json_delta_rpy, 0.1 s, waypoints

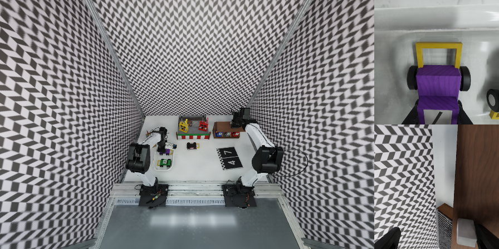R 488 -320 225, 74 1 -67, -67 1 -74, 81. L 292 270 47, 1 1 -100, -100 3 -1, 38. Camera -112 59 896, 63 1 -77, 0 -100 -1

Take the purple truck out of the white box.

{"right": {"position": {"x": 41.2, "y": 2.2, "z": 20.1}, "rotation": {"roll": 0.0, "pitch": -2.7, "yaw": -0.1}, "grip": 0.76}, "left": {"position": {"x": -2.9, "y": -0.9, "z": 26.2}, "rotation": {"roll": -0.2, "pitch": 0.5, "yaw": 0.1}, "grip": 0.00}}
